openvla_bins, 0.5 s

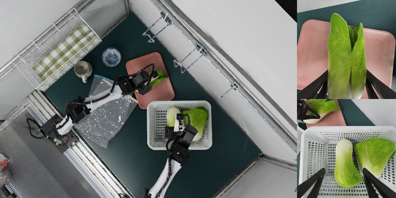R 148 144 1226, -1 -39 92, 100 0 1, 90. L -7 -95 1355, 45 -14 88, 48 87 -10, 72. Camera 1398, -1 -9 -100

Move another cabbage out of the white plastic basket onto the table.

126 126 153 124 131 134 247 128 128 128 128 128 128 87
